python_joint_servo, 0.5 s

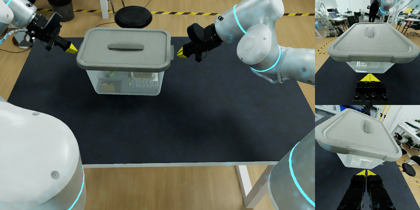R joints -83 56 -29 92 -52 56 7, 861 -67 145, 22 70 -68, 96 -6 26, 0. L joints 98 57 32 61 21 14 23, 885 341 146, -4 -71 -71, -100 5 0, 0. Camera 53 44 795, 65 -2 -76, -2 -100 1
right.servo_j([-1.449, 0.985, -0.500, 1.614, -0.915, 0.969, 0.114])
right.gripper.move(0.000)
left.servo_j([1.713, 0.993, 0.560, 1.069, 0.373, 0.249, 0.410])
left.gripper.move(0.000)

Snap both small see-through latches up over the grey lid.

right.servo_j([-1.475, 0.973, -0.473, 1.626, -0.914, 0.966, 0.139])
left.servo_j([1.738, 1.002, 0.534, 1.095, 0.372, 0.249, 0.396])
